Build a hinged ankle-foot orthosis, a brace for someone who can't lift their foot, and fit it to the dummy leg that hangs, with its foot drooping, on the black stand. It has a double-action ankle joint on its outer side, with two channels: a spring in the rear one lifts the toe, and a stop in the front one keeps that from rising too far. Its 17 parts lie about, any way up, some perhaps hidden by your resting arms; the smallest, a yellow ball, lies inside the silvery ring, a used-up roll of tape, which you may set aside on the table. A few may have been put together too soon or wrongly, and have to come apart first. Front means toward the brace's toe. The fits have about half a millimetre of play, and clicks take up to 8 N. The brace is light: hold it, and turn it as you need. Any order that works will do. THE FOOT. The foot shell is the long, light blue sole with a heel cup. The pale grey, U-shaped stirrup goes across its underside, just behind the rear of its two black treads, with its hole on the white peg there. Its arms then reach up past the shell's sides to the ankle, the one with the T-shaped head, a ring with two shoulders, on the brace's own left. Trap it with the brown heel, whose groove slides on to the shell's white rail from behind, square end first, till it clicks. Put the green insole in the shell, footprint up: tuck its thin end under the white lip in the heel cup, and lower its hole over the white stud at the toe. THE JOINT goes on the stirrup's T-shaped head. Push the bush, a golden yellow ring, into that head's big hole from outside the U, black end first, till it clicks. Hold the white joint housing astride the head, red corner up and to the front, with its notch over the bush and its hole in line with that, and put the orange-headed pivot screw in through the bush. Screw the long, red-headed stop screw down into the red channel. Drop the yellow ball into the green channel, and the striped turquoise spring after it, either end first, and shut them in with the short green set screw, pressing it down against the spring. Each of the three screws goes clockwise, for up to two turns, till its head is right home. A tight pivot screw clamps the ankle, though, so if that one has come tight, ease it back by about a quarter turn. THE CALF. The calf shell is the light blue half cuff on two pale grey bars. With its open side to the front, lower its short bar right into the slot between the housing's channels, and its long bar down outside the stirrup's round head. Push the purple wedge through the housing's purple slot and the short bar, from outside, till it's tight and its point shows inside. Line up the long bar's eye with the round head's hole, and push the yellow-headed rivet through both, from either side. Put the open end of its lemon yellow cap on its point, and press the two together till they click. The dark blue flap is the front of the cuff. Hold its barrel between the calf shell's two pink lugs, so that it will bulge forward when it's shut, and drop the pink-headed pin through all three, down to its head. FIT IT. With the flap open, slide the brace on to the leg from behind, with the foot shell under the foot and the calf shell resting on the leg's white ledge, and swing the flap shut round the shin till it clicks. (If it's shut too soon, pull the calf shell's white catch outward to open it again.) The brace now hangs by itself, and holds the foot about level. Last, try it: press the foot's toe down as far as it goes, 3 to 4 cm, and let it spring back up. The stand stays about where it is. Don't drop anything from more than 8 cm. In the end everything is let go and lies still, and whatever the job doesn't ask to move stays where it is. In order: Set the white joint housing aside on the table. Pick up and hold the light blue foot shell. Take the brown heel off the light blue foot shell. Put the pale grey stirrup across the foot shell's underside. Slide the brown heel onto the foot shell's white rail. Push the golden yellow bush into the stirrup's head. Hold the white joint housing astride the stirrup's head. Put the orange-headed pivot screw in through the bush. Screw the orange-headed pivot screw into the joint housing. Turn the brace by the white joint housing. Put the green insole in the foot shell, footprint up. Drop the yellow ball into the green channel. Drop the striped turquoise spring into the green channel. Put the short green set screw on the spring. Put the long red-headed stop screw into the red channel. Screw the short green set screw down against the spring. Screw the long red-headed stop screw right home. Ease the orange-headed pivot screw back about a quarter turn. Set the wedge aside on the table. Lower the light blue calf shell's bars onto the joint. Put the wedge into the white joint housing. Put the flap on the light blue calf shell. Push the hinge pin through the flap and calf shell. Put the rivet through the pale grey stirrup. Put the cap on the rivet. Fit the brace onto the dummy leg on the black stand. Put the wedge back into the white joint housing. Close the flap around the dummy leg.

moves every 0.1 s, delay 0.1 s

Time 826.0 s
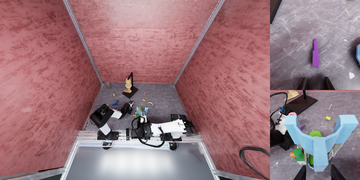C549 R517676320496550586600501504036 L491717362538567564586501448027

R499500508 L509493516504500497500
R501502509 L509496515504500497500
R502502509 L508497515503500498500
R502502509 L508498514503501498500
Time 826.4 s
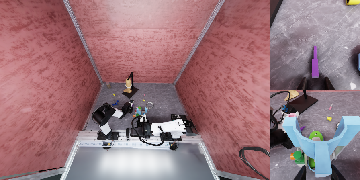C549 R517677322496550587600501504036 L493717365539565565586500448027

R501501508 L507499513503501498500
R501500506 L505499509
R501499505 L503499506
R501498504 L502499504
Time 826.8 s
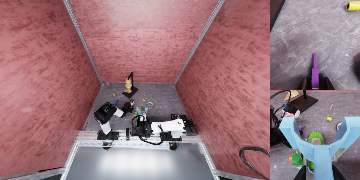C549 R517677323495550587600501505036 L494717367540563566586500448027

R502498504 L502499504
R503498503 L502499504
R503498503 L502499504
R502499503 L502499504
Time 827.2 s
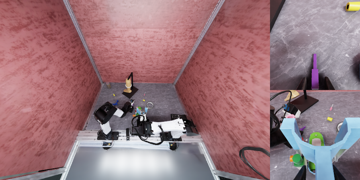C549 R517677323495550587600502505036 L494717367540563566585500448027

L501499503
hold
hold
R500501499500500500464 L500499500500500500472
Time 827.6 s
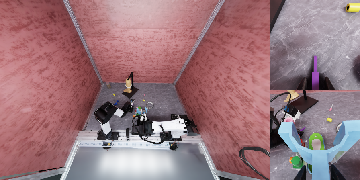C549 R517677324495550587600503505036 L494717368541563566585500448027

R500501499500500500464 L500499500500499500472
R501501499500500500485 L500499500500499500490
R500501499500500500487 L500499500500499500493
R500501499500500500487 L500499500500499500493
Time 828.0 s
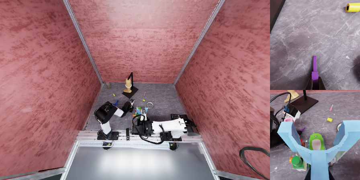C549 R517677324495549587600503504014 L495717368541563566585500448008

R500501499500500500487 L500499500500500500493
R500501500
R501501500
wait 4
L500487498500501500493
L499475496500503500493
L494469488500510500492
L492469481501518500492
L488478474500523501492
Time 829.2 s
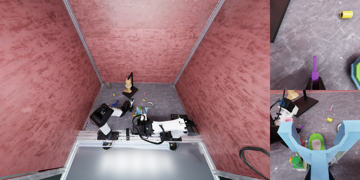C549 R517677324495549587600503504014 L493707367545561565582499443008

L488490465498527503492
L492498459496529503492
L496498458496531502492
L498498457497532501492
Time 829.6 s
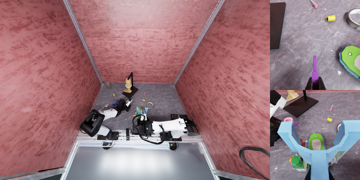C549 R517677324495549587600503504014 L489700361558560554568500427008

L498497456497532500492
L499497454498532499492
L500496453498532497492
L501494451499532495492
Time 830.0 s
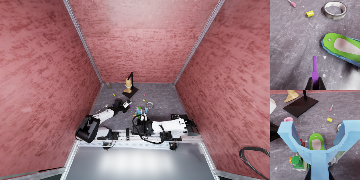C549 R517677324495549587600503504014 L487698351570561537547499412008

L502492450499531493492
L504492461500524494492
L505491463499521493492
L505491466499519492492
